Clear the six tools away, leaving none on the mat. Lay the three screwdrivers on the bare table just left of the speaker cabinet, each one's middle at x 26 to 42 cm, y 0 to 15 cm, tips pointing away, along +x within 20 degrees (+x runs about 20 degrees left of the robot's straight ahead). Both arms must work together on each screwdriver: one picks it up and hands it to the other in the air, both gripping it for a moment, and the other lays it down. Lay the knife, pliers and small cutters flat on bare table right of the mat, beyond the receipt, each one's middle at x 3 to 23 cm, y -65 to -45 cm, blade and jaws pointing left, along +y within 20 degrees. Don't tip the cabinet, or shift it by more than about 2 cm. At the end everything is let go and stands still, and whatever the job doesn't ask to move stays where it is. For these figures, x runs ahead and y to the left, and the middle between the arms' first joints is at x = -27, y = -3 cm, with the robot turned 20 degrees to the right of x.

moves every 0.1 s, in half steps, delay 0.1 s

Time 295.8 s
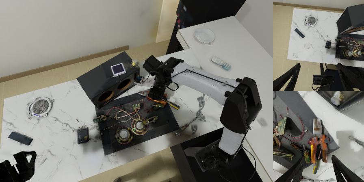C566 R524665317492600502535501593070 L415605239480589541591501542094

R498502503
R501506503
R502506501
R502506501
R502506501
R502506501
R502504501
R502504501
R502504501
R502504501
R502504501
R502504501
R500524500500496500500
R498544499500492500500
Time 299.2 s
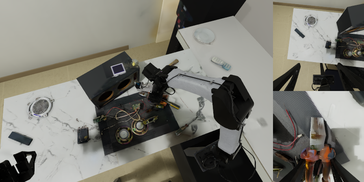C566 R524677316494600499530503595059 L415605239480589541591501542094

R525400532506464506490
R539420538506454506490
R541428537507448508490
R534432537506444510490
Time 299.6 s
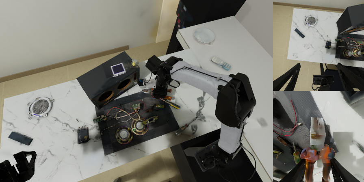C566 R532671322496600497511504599059 L415605239480589541591501542094

R528436536507442513490
R528438541507440513490
R530448542505440512490
R534456546504438509490
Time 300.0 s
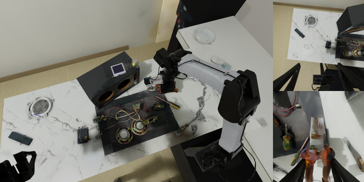C566 R539667328494600497485502599059 L415605239480589541591501542094

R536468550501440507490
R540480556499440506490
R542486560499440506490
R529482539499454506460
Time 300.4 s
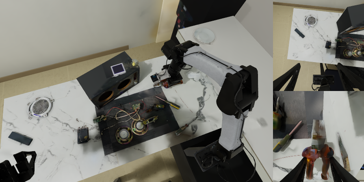C566 R546666340493600498460499592021 L415605239480589541591501542094

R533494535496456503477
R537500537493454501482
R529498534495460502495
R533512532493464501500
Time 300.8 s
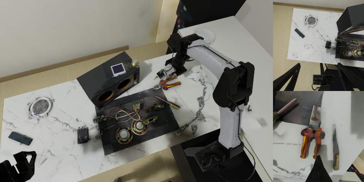C566 R551669348493600496444499583000 L415605239480589541591501542094

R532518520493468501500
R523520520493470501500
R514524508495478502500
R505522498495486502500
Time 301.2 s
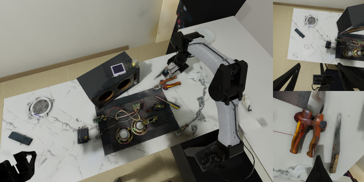C566 R555674352494600494435500576000 L415605239480589541591501542094

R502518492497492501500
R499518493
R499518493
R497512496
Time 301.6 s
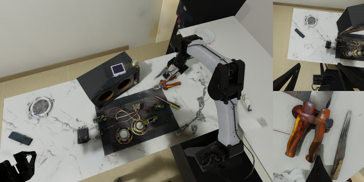C566 R556677352494600493432501574000 L415605239480589541591501542094

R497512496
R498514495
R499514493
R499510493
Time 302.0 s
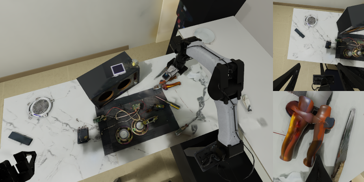C566 R555680352494600494432500574000 L415605239480589541591501542094

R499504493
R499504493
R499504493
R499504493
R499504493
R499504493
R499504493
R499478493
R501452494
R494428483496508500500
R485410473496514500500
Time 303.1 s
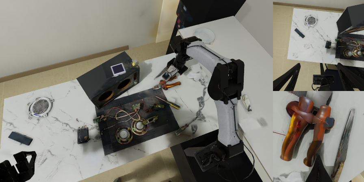C566 R555676353493600495433500574000 L415605239480589541591501542094

R475426450493530501538
R465434439495538502538
R467438445499534502524
R467444456503534504525
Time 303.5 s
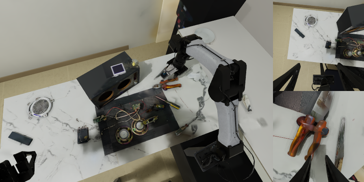C566 R552673346495599491442504581037 L415605239480589541591501542094

R471452470504532505525
R473458474504532505514
R473456478506528506500
R474454481506524506500
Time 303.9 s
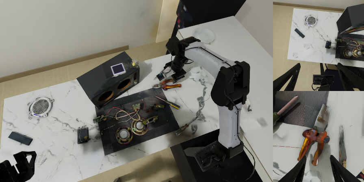C566 R549672341495599491453505588062 L415605239480589541591501542094

R477454485506520506512
R478454486506518506512
R480456482506518506506
R481456480506516506500
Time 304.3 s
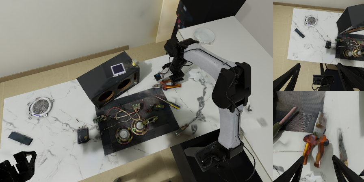C566 R547671339494600492460505591073 L415605239480589541591501542094

R483456486506512506500
R485456494506510506500
R489458499506506506500
R490460497506506506500
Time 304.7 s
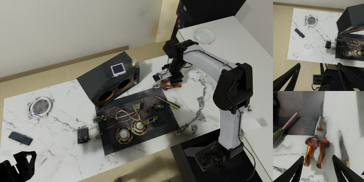C566 R546671338494600493463504593073 L415605239480589541591501542094

R490460497506504506500
R490460497506504506500
R493464496504502505500
R494476494
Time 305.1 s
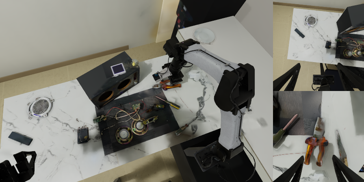C566 R545667338492600496465501594073 L415605239480589541591501542094

R498490495
R500500496
hold
hold
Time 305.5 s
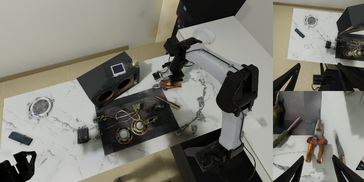C566 R545666337492600496465501594073 L415605239480589541591501542094

hold
hold
hold
hold
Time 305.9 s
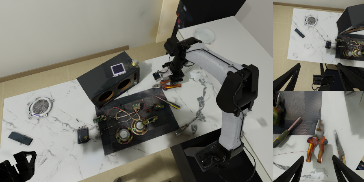C566 R545665338492600496465501594073 L415605239480589541591501542094

R500504500
R500504500
R500504500
R500504500
R500504500
R500504500
R500504500
R500504500
R500504500
R501510498500506500500
R501518498500512500500
R501532494500522500500
R503544490498530499500
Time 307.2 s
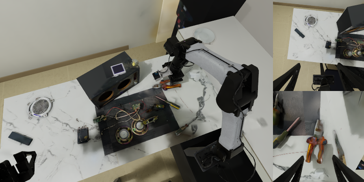C566 R545667337492600496468501595073 L415605239480589541591501542094

R501556494500526500500
R499558502503518502500
R496552507505512503500
R495546509505508503500
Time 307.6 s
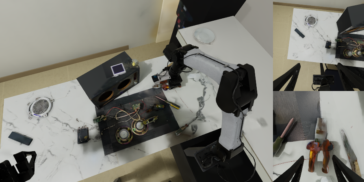C566 R545676336492600496478503598073 L415605239480589541591501542094

R495536509505504503500
R498534503
R501530498
R501524498
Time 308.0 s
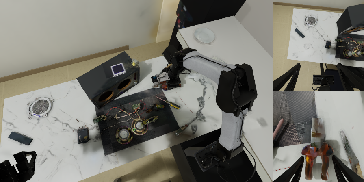C566 R545678337490600498479500598073 L415605239480589541591501542094

R502520497
R503516495
R503516495497502498460
R504516493497502498460
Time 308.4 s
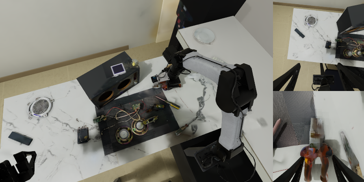C566 R545678337490600498479500598058 L415605239480589541591501542094

R503514495497502498460
R503514495497502498460
R503514495497502498460
R504492497
